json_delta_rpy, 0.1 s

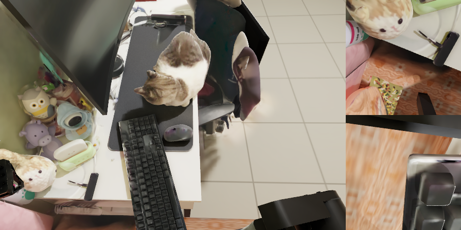R 12 46 29, 11 1 -99, 98 15 11, 1. L 200 351 228, 19 4 -98, 18 -98 0, 36. Camera 13 -4 695, 54 -5 -84, -17 -98 -5

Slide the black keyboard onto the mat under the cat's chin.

{"right": {"position": {"x": 4.7, "y": -0.1, "z": -0.4}, "rotation": {"roll": -0.1, "pitch": 0.1, "yaw": 0.0}, "grip": 0.03}, "left": {"grip": 0.39}}
